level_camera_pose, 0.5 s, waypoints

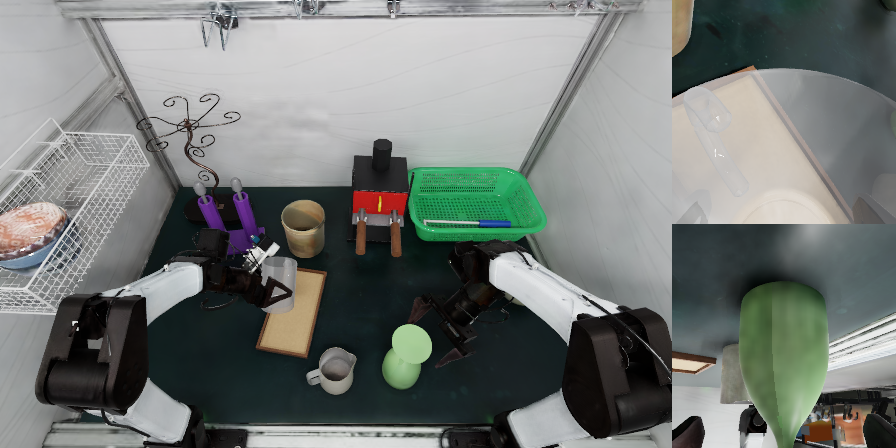R 180 683 258, -57 76 -32, 49 1 -87, 94. L -145 702 400, 77 60 21, 55 -48 -68, 83. Camera 792, -1 76 65, 100 1 0
R545671315443576468549501413094 L464675350577560521555452432083

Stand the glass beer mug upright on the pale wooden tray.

R545671315443575468549500413094 L473672361590528534536498407041
